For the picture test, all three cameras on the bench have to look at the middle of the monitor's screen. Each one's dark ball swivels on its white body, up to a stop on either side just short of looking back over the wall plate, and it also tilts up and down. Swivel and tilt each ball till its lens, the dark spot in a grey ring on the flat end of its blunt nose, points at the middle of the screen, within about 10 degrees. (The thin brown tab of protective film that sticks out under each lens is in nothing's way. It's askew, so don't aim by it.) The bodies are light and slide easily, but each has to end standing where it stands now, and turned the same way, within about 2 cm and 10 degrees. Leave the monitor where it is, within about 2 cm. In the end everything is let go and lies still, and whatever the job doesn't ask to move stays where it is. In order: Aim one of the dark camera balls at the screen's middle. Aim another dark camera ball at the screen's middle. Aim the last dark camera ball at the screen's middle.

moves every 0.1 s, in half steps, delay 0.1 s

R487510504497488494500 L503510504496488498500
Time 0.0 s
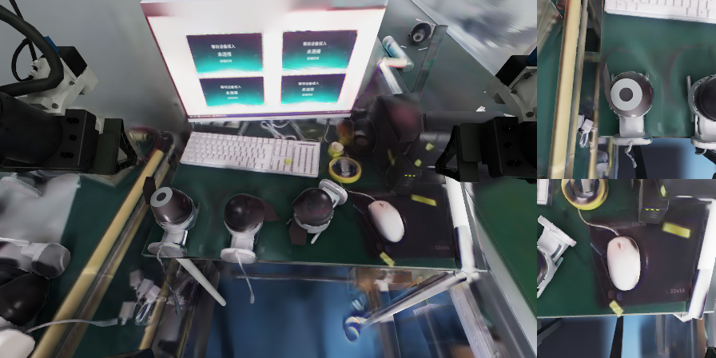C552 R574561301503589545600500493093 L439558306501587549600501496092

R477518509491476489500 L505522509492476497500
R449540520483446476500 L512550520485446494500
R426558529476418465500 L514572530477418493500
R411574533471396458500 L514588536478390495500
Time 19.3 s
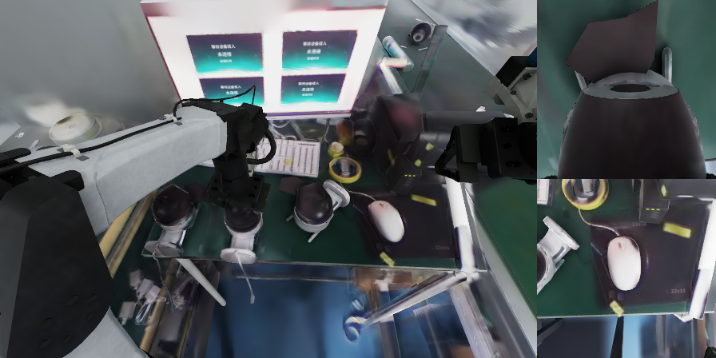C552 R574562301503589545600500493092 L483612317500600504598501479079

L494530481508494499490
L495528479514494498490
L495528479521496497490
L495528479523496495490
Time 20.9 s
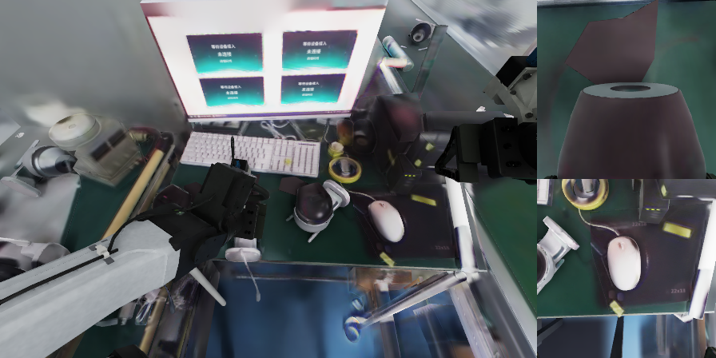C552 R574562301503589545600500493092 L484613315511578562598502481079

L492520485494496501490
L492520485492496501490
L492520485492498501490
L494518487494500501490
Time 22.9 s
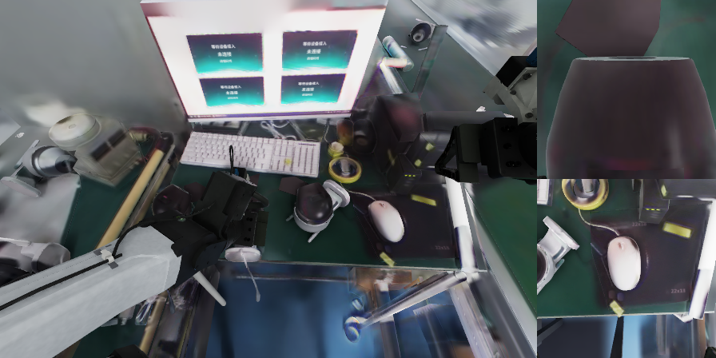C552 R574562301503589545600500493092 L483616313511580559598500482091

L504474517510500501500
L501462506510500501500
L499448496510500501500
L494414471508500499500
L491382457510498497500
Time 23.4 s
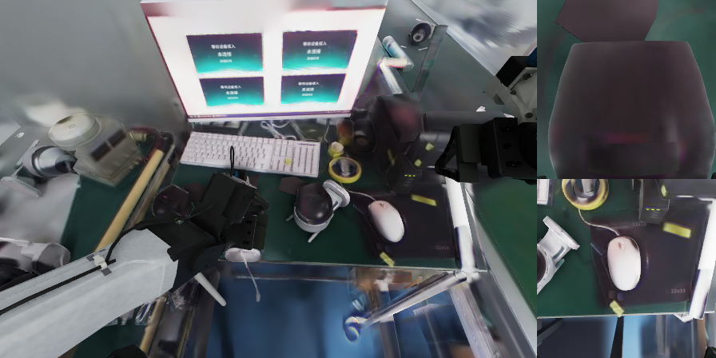C552 R574562301503589545600500493092 L482615309510582557598501481091

L482352463513494494500
L471340474513490494500
L457338492509488495500
L449340506504486497500
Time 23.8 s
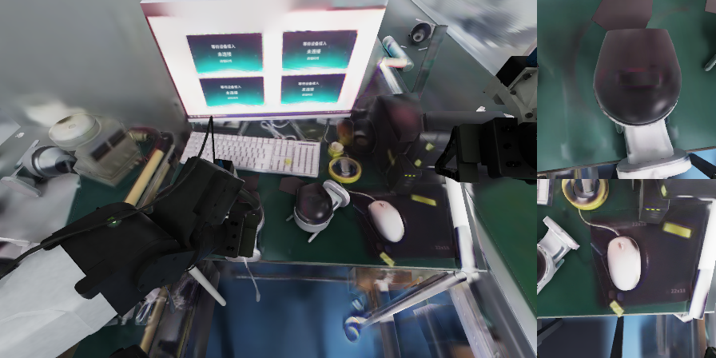C552 R574562301503589545600500493092 L478596300509583556598502481091

L437348522501486496500
L434358530496488498500
L433382534494492499500
L437400536494496501500
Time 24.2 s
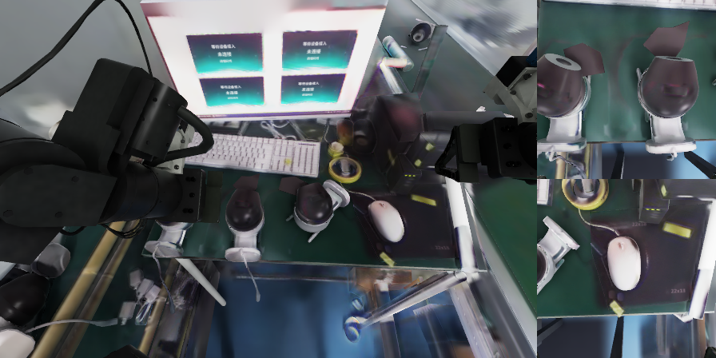C552 R574562301503589545600500493092 L466572301502585553600501494091

L452430530496502501500
L469450524498506500500
L486472512500508500500
L495480507502506500500
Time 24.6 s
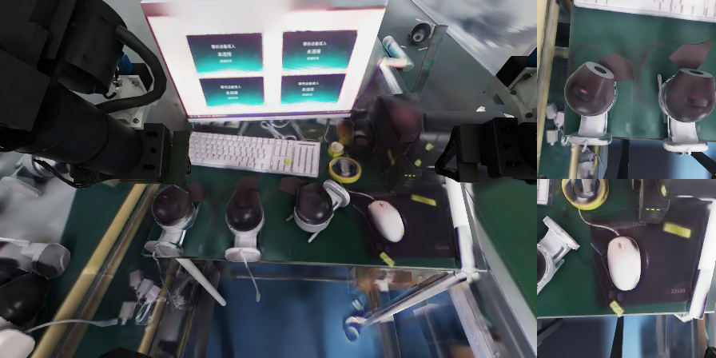C552 R574562301503589545600500493092 L458562306499588548600502498091

L498484502504506501500
L496484501
L496484501
L496484501
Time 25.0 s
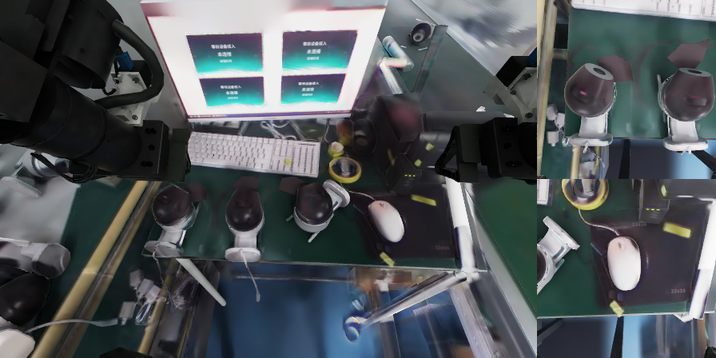C552 R574562301503589545600500493092 L458562306500588548600502496091

L496488501
L496492499
L498496500
L500496500
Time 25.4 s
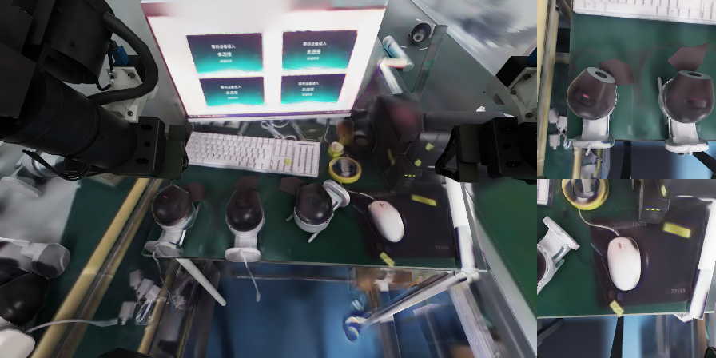C552 R574562301503589545600500493092 L458561307500587549600502495091

hold
hold
hold
hold
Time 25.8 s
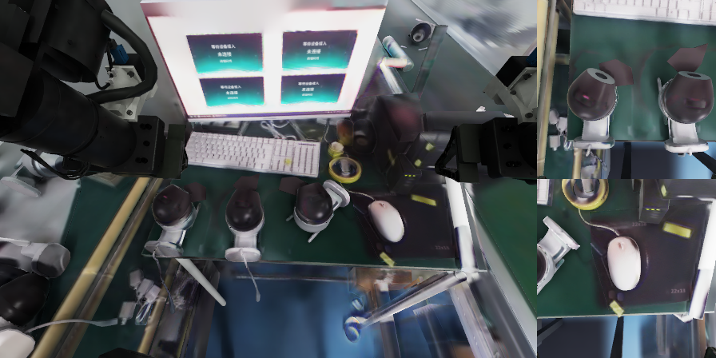C552 R574562301503589545600500493092 L458560307500587549600502495091

hold
hold
hold
hold
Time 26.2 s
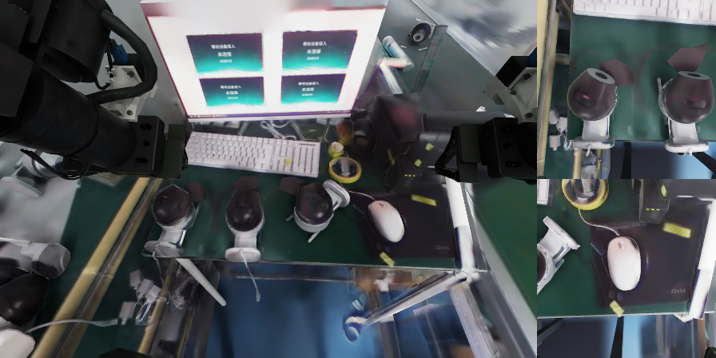C552 R574562301503589545600500493092 L458560307500587549600502495091

hold
hold
hold
hold
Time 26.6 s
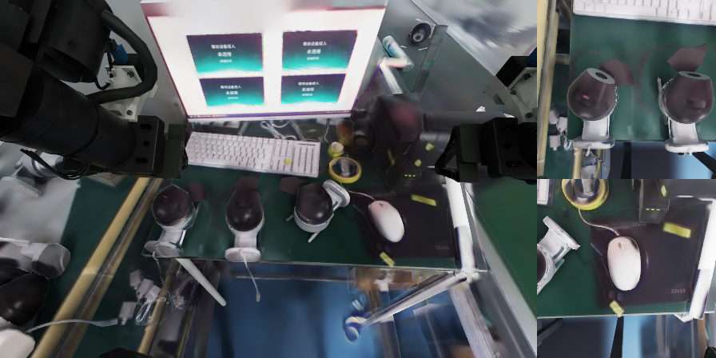C552 R574562301503589545600500493092 L458560307500587549600502495091

done
